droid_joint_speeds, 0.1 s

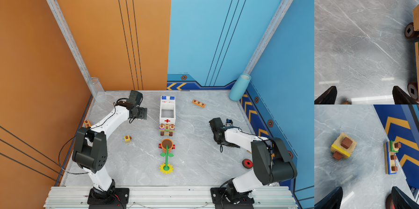R joints 10 88 42 -35 45 28, 270 -380 57, 23 -68 -69, -45 -71 55, 74. L joints -20 99 78 -39 -7 -14, 413 184 136, 51 -4 -86, -7 -100 1, 85. Camera -135 58 871, 65 1 -76, 0 -100 -1

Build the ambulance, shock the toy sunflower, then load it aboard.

[-0.25, -0.19, 0.06, -0.39, -0.30, -1.17, 0.20, 0.00, 0.00, 0.00, 0.00, 0.00, 0.00, 0.10]
